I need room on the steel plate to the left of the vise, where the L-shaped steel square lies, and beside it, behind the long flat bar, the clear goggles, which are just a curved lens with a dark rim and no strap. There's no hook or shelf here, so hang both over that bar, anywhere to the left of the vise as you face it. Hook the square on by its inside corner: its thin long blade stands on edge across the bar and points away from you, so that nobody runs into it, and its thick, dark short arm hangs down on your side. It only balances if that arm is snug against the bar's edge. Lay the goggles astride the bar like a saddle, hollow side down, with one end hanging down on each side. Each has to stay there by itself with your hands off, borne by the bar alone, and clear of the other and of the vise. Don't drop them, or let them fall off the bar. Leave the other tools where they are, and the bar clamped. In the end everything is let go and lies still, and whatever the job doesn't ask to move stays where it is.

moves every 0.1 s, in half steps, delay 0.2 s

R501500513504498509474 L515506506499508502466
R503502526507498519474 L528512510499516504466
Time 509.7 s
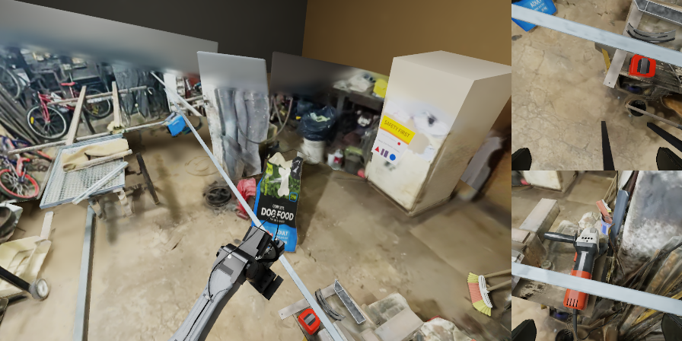C539 R586686237564556552567493426092 L510691349534589531568500426092

R506502560517498542488 L562528524500534506484
R509498584522502560500 L588534534502550507500
R511490607526510576500 L609542540502564507500
R511488620526518582500 L621540541505570506500
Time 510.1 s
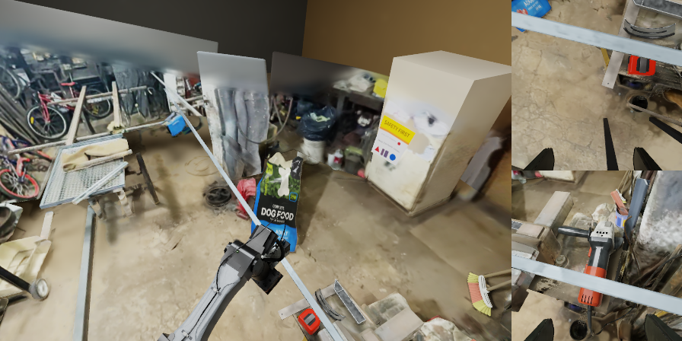C539 R587689246548564560572510432067 L517697352533591525558501419059

R506488631525524586500 L628538541508576502500
R502484636523528586500 L629538537508578500500
R501482640522530583500 L629544537511580499500
R496474643522528581500 L629548537511580497500
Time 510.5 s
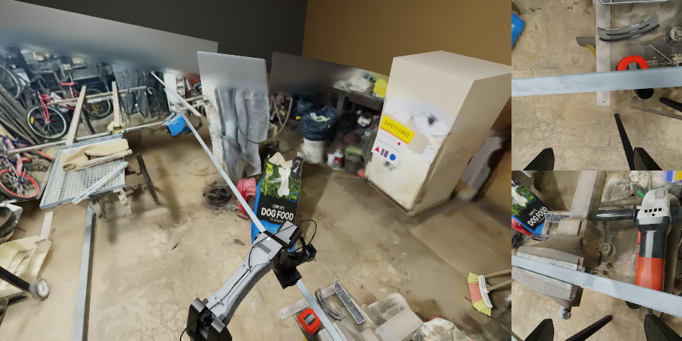C539 R590691264520575563559542431067 L532707358533594512531502405059

R490472645522526583500 L625554534514580496500
R486474648519524585500 L624558532514580494500
R483474651517524584500 L616566525513584491500
R482472651515522584500 L608576523513586491500
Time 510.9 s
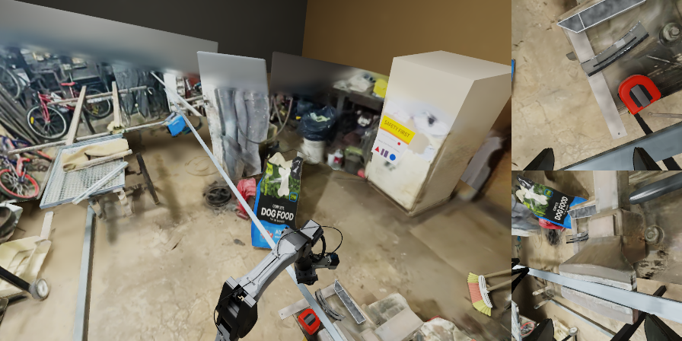C539 R592693290494574567524566429067 L552721366532595501488505401059

R480472650513520585500 L586590512510590493500
R478472650512520587500 L568600503507594491500
R478474641511518586500 L538598492502592492500
R474476632507514583500 L518592487498590491500
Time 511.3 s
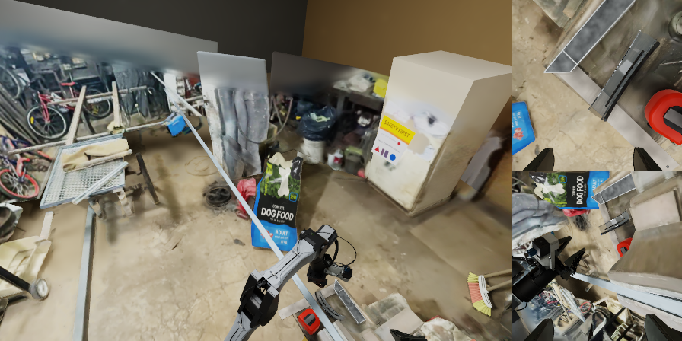C539 R593694311476565572492573432067 L563736371531595492454508412059

R477474602503510570500 L506562485498572491500
R478474577503506555500 L505538491499556487500
R481470544503504534500 L505510497499534487500
R485470525505500520500 L504498499499520489500
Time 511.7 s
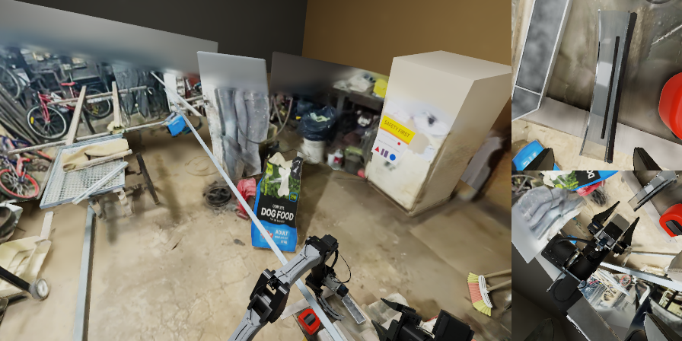C539 R592696331461551576460566436067 L564752370524595479422506437059

R487472515505498510500 L504498501498510493500
R488476513507496504500 L504498501495504494500
R490478514506496502500 L504498501495502494500
R492480514506496502500 L507498504498500493500
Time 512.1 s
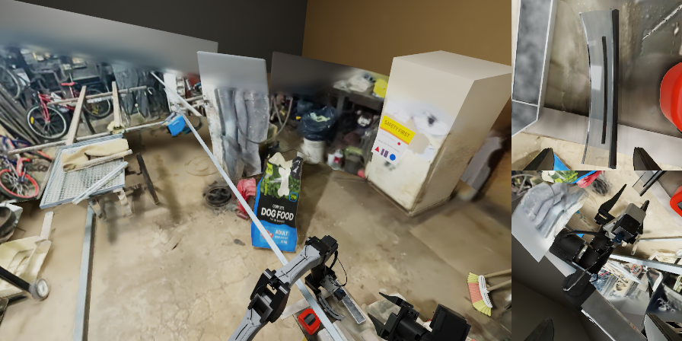C539 R591695333458548577452560436067 L563753370524594478416508446059

R493484510 L505496504497500495500
R494494507 L504498501
R497500503 L506498502
hold
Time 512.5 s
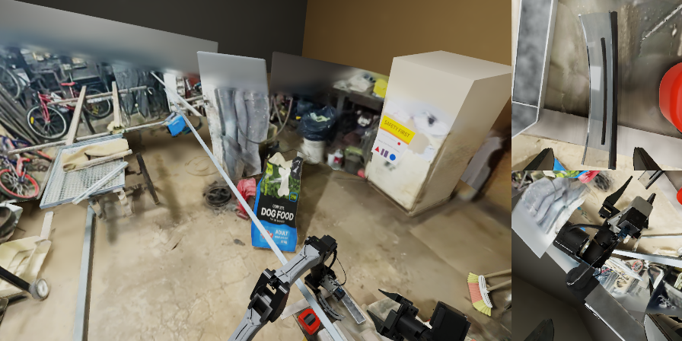C539 R591693335456545578452561437067 L564753370525594476416509446059

hold
hold
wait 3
L496512501501500504500
L491524504500500506500
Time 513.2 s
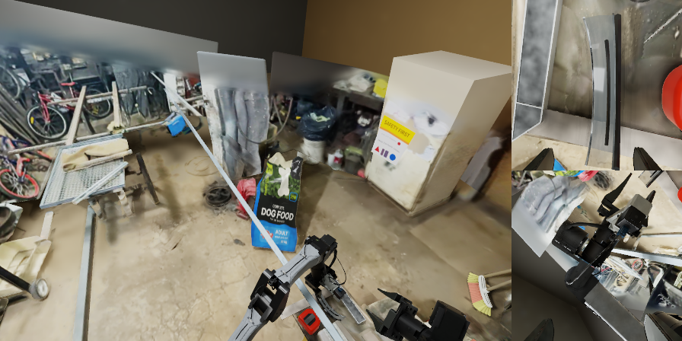C539 R590693335456545578452561437067 L564753370526593476416509446059

L486540504499498510500
L484550504501498511500
L482550503501498513500
L483550501499498510500
L485544502500498508500
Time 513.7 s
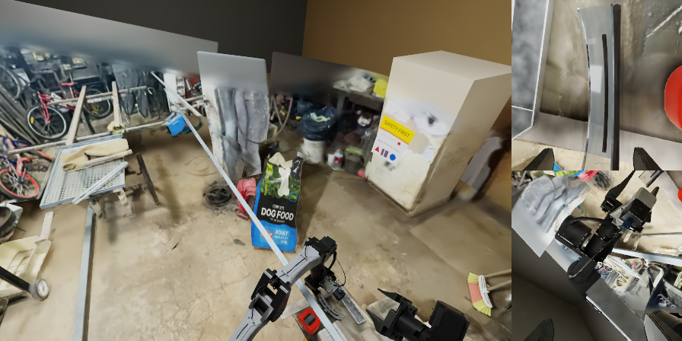C539 R590693335456545578452561437067 L564757370524594475416507446059

L487540501500498506500
L485538500500498506500
L485532500500500506500
L487528501500500506500
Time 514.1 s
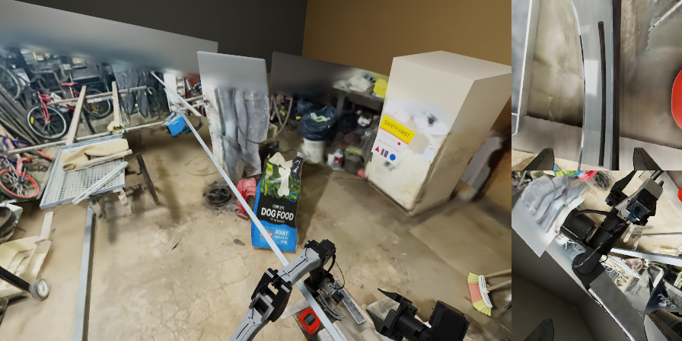C539 R590693335456545578452561437067 L563762371523594475416506446059

L489528501500498506500
L489532501500498506500
L488530499500500506500
L486526498500500506500
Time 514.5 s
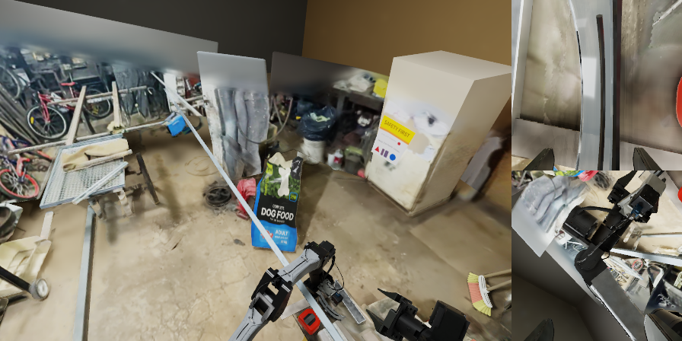C539 R590693335456545578452561437067 L563764371523594475416506446059

L488522499500500506500
L488518499500498506500
L487518501
L487518501
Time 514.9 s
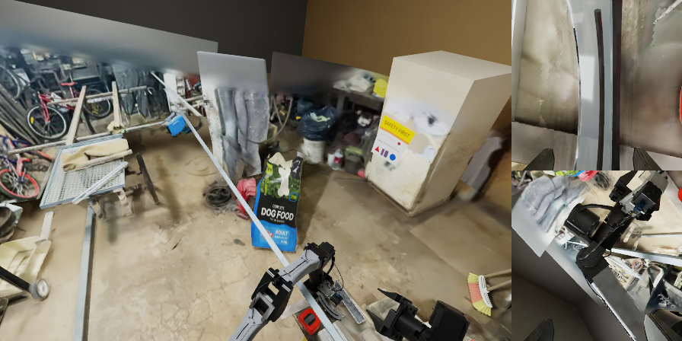C539 R590693335456545578452561437067 L563765371523594474416506446059

L489512501
L494506500
hold
hold
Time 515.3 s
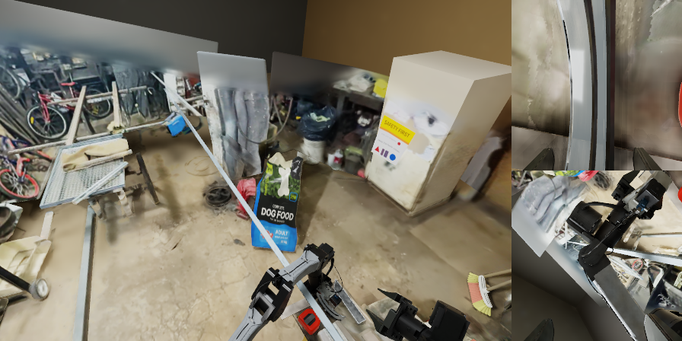C539 R590693335456545578452561437067 L562767370520594474416504446059

L501496502
L502496501
L502496501
L502496501
L502496501
L502496501
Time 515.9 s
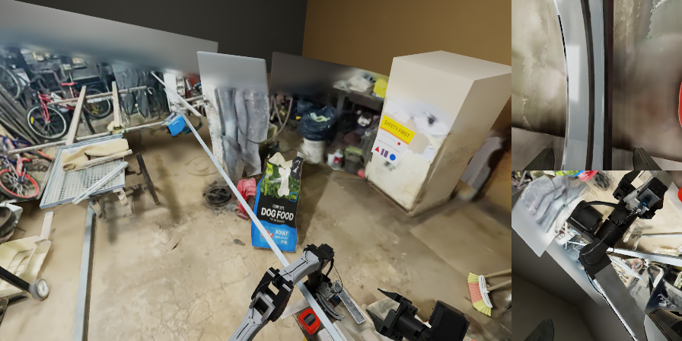C539 R590693335456545578452561437067 L562767370520595475416503446059

L502496501
L502496501
L502496501
L502496501
L502496501
L502496501
L502496501
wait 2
L502496501501502498466
L502496501501502498466
L502496501501502498485
L502496501501502498494
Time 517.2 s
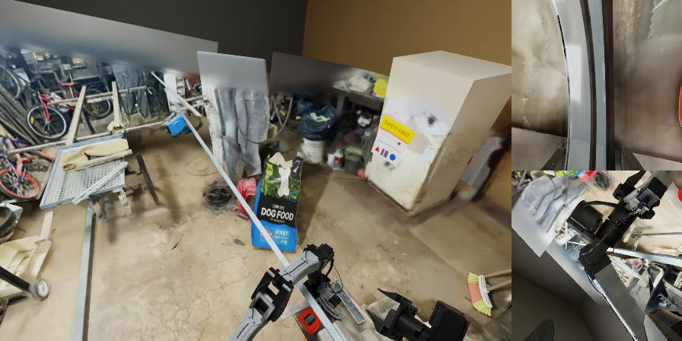C539 R590693335456545578452561437067 L562767370520595475416503446036

L502496501501502498493
L502496501501502498493
L502496501501500498504
hold
L502498501500500500490
hold
L500490500500500500504
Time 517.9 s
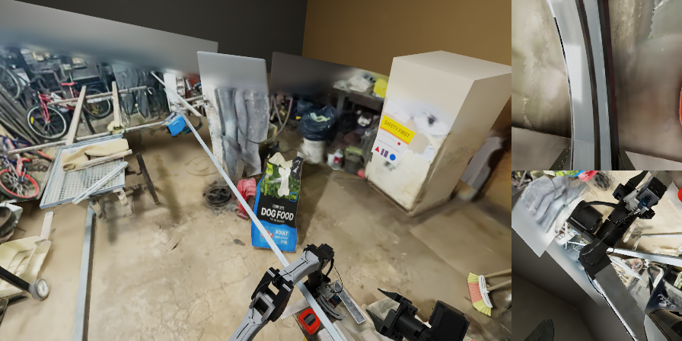C539 R590693335456545578452561437067 L562767370520595475416503446032

L501482502
L506458502502500494500
L508438500500502492500
L518410495495502476500
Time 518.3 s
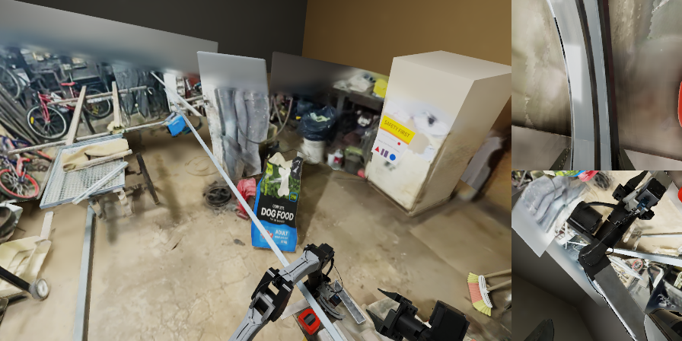C539 R590693335456545578452561437067 L562767370520595475416503446032

L534384497494502457500
L543368489488504440500
L545364480483506429500
L543372467478510425500
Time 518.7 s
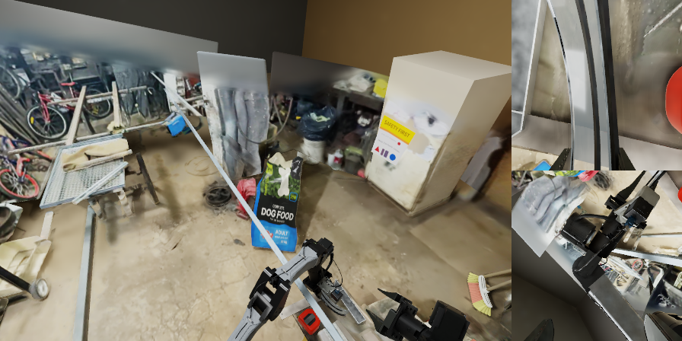C539 R590693335456545578452561437067 L564757371531591473417511446032

L538380455472512425500
L533380451470514425500
L529374450470516425500
L522372452469518429500
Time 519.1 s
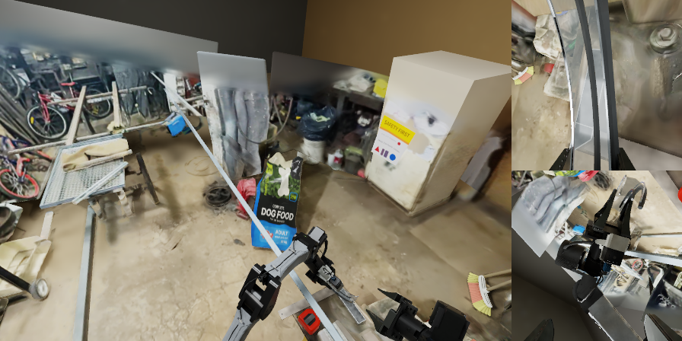C539 R590693335456545578452561437067 L571739370562571467426541447032

L516374453467520432500
L506400458469518449500
L497424462469516464500
L494452469476510481500
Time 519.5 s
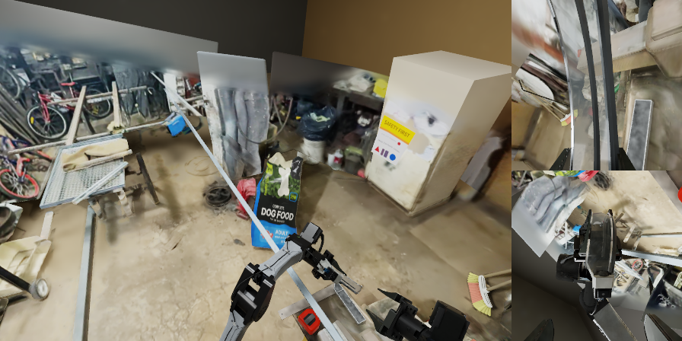C539 R590693335456545578452561437067 L577723367581540457442564449032

L490470476479506494500
L490482483485504500500
L493486488489502501500
L495486490492502500500
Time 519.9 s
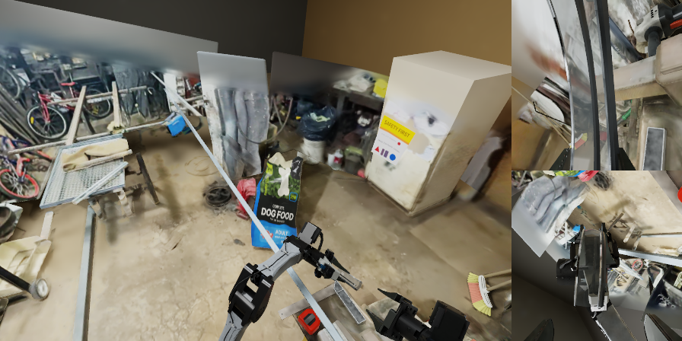C539 R590693335456545578452561437067 L578717364583526451447566447032

L494488492494500500500
L496490493
L495492494
L499498498498500499490
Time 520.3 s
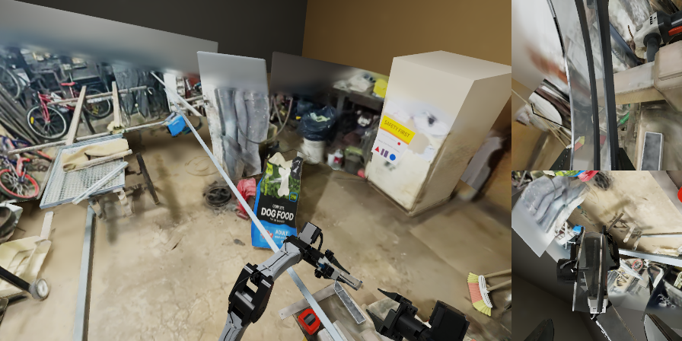C539 R590693335456545578452561437067 L577716363582525449447565445032

L500504500498500499504
L500506500
hold
hold
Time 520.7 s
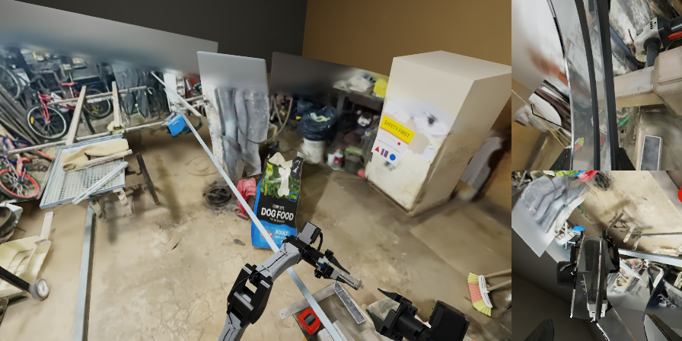C539 R590693335456545578452561437067 L577715362582524449447564445032

hold
hold
R497502510496502505500
R492504521494504513500
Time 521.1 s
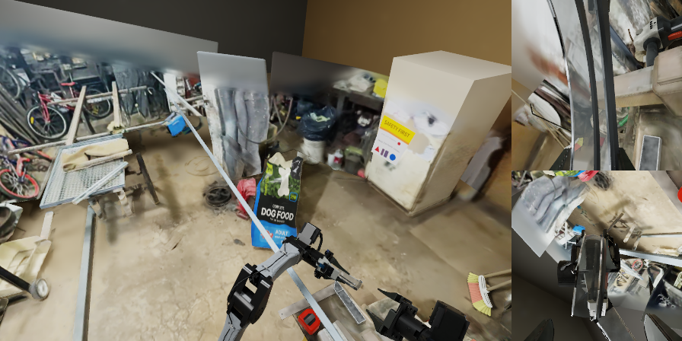C539 R590693335456545578452561437067 L577716362583524449447564444032

R484508541490506522500
R483510553486508525500
R489502545490508520500
R492496535494508513500
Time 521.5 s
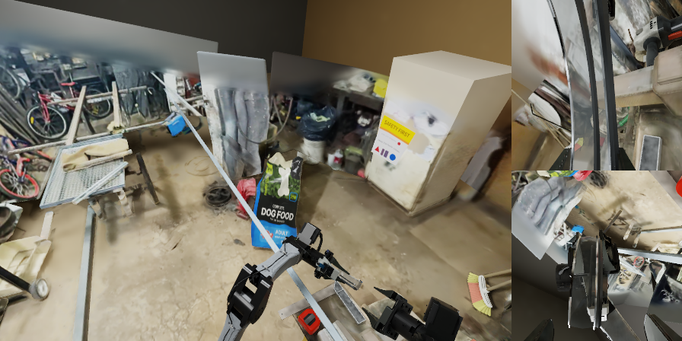C539 R588695338454545576447555435067 L577716362583524449447564444032

R495492532498506506500 L500498500502500501490
R495492532 L500498500502500501504
R496496530
R497496526502502501500
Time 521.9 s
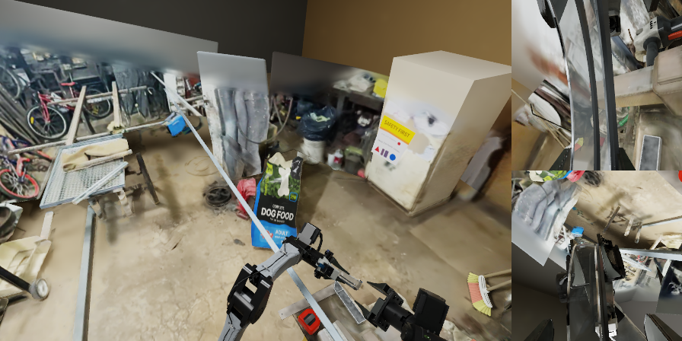C539 R585698344452546575442548434067 L577716362583524449447564444032

R500494523
R500492523
R500492523 L501498502
R498492522 L501496502
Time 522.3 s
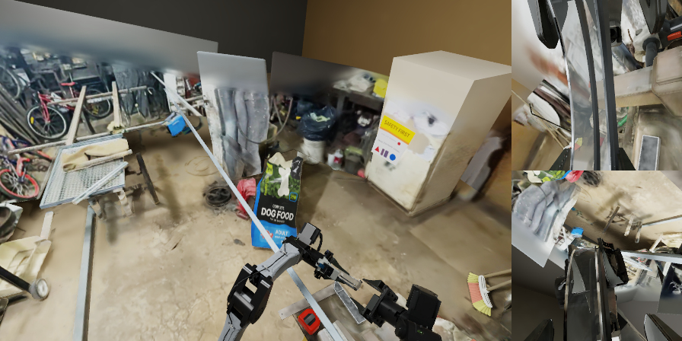C539 R584700347452546575441546434067 L577716362582524449447563444032

R501490519 L503498503
R502486513 L503496503
R505484510 L503496505
R505484510 L501498502
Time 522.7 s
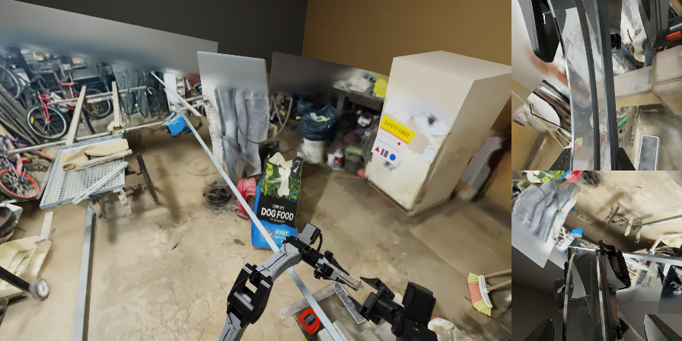C539 R583701348452546575441546434067 L577716362582524449447564445032

R505484510
R505484510
R505488506
R503496503
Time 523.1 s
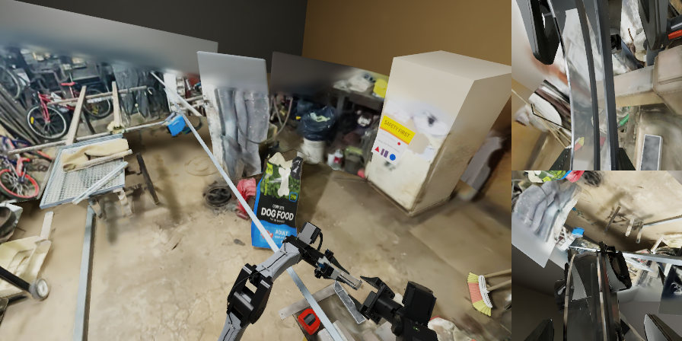C539 R583700349452546575441547434067 L577715362583525449447565445032

L500502500498500501490
hold
L500502500498500499504
hold
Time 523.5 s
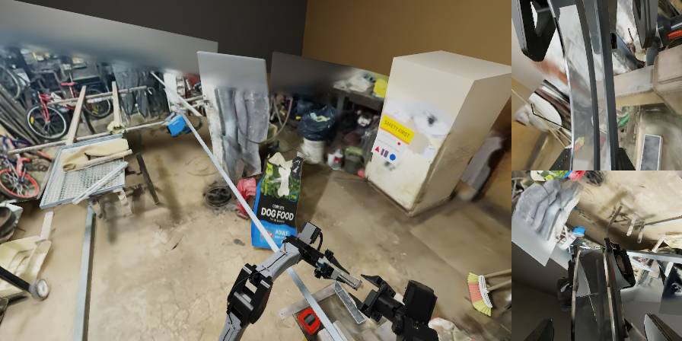C539 R584699350453545576441548435067 L577715362582525449447564445032

hold
hold
hold
R500498500500500500460
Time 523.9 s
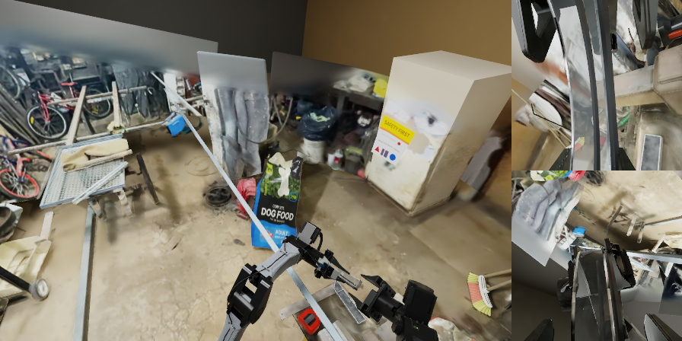C539 R584699350453545576441548435067 L577715362583525449447565445032

R500498500500500500460
R500498500500500500480 L499504498
R497502497499500502493 L498504499
R499502498499500502494 L498504499
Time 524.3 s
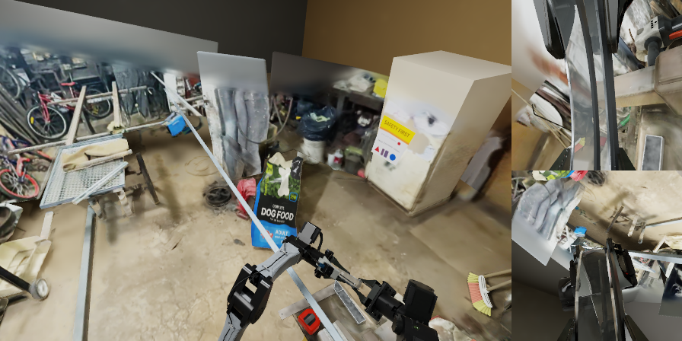C539 R584698350453545576441549435033 L577715363583524449447565445032

R497504497499500502494 L498504499
R499504498499500502504 L498504499
R497504497 L500504500499500502490
R497504497 L500504500499500502504
R499502498
R499502496
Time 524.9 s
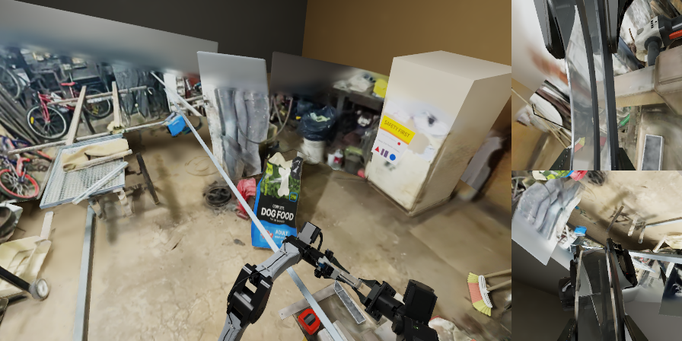C539 R584698350453544576441549435032 L577715363583524449447565445032

R499502496
R499500496
hold
hold
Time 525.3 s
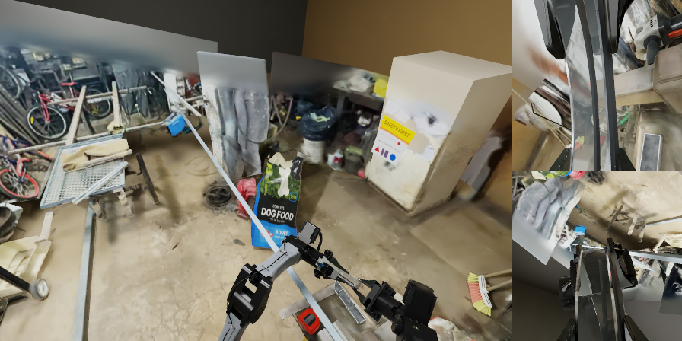C539 R584699350453544576441548435032 L577716363583525449447564445032

hold
hold
L502498499500502500527
L502500501500502500527
R500494500 L504500501502500499514
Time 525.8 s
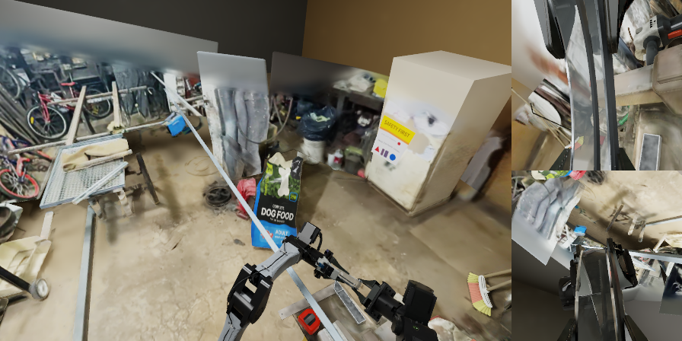C539 R584699350453545576441548435032 L577716362582525449447564444038

R501488502 L503506503
R499486502 L502510501
R499488502 L500512500
R499488502 L495510503
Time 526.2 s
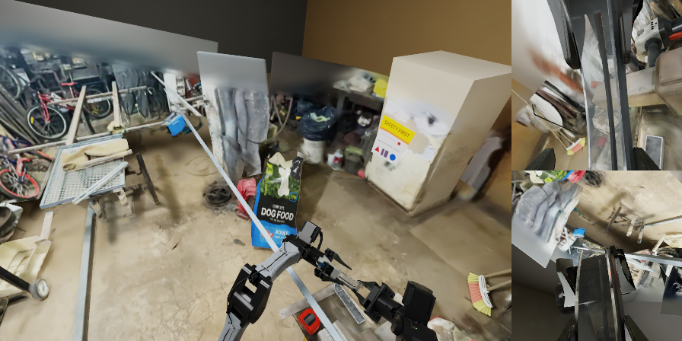C539 R584701350453546575440546435032 L577714363583524449447565445058

R499488502 L488508507
R499488502 L468500518
R499488502 L449490531
R499488502 L441460537510498493500
R499488502 L439434530520498489500
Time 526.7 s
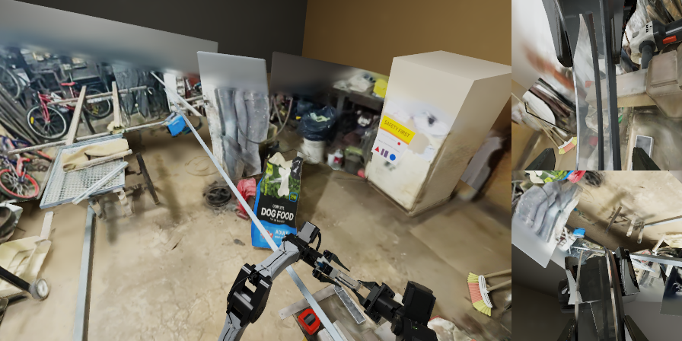C539 R584701350453546575440546435032 L574715362581526448444559442058

R498490501503500497500 L450400500524496490500
R496492499502500494500 L459374478530494490500
R487498494496498478500 L456346456531490494500
R477506491492498462500 L450326442528486496500
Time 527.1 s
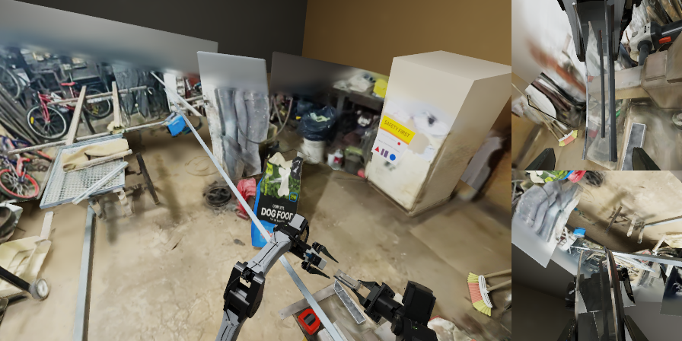C539 R584700350453545576440547435032 L565708366583527451445560442058

R466512488488494440500 L447330437525480499500
R463516485485492423500 L449346438518476501500
R468518482482492411500 L451358438514474502500
R476522481480492405500 L453362439515472500500
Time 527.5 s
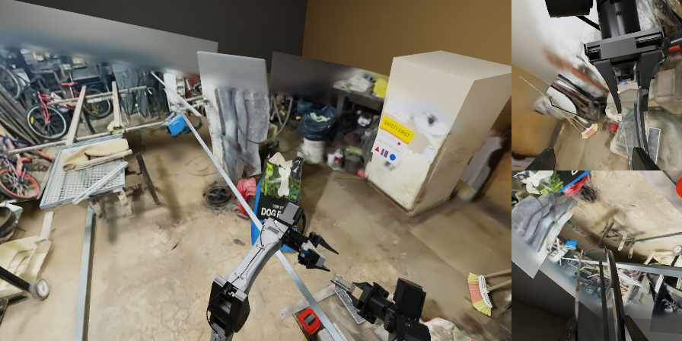C539 R578701348459558571450551430032 L558683358587530460452571449058

R485524479476492404500 L452360436515470498500
R492526477474492403500 L449356431516468494500
R498526477472492402500 L447360431515466492500
R499524475470492402500 L447370433513466489500
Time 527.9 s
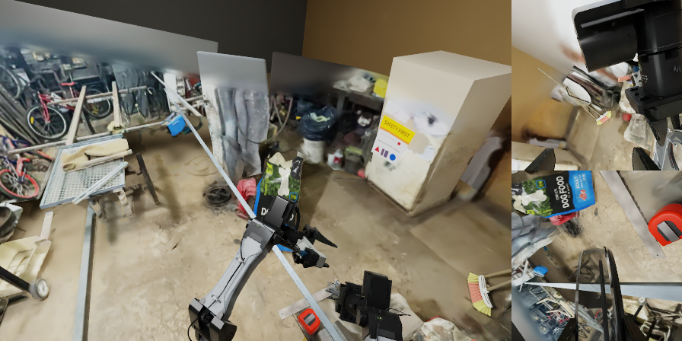C539 R567703346482578561480558421032 L552661349591532474459576450058

R499518475470492402500 L457400448509470492500
R501518475468492401500 L464428465504474493500
R503520474466494401500 L480462484501480498500
R505522476464494400500 L488482497498484499500
